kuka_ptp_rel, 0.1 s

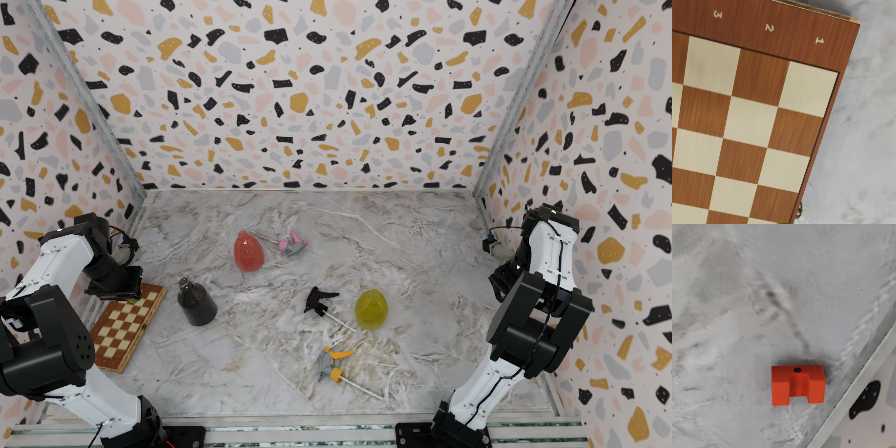R joints -31 106 93 -76 6 -56, 288 -500 124, -4 -9 -99, 42 -90 7, 67. L joints 22 98 75 -64 1 18, 299 415 100, 8 0 -100, 5 -100 1, 24. Camera -129 -60 874, 65 -2 -76, -2 -100 1

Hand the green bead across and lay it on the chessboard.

R: PTP_REL {A1 -0.28, A2 -0.36, A3 -2.78, A4 2.62, A5 -0.54, A6 -0.01}
R: GRIP(67.1)
L: PTP_REL {A1 0.69, A2 1.29, A3 -1.56, A4 3.11, A5 0.89, A6 -0.27}
L: GRIP(11.3)
